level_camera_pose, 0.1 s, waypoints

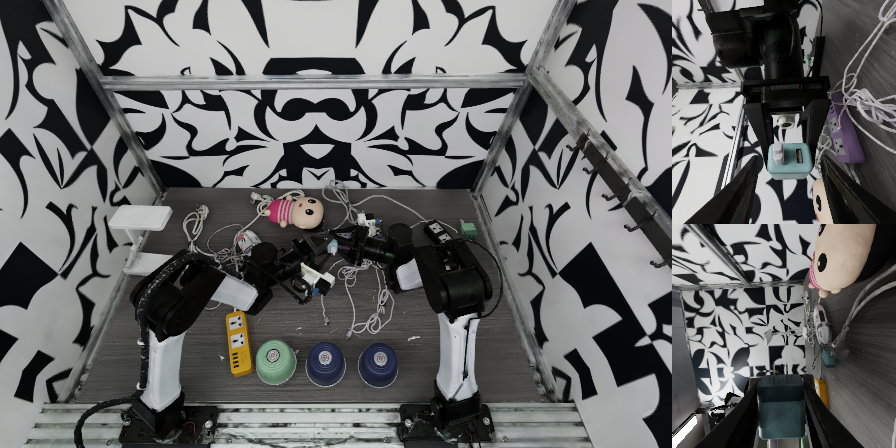R -2 733 539, -95 1 32, 0 100 -3, 41. L -17 731 515, 84 3 54, -3 100 -1, 65. Camera 883, 0 78 63, 100 -1 0
R500683385405501532500600497041 L496683379584503554497600499065

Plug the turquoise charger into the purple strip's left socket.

R500683385405502531501600497025 L496683379584502554498600500026
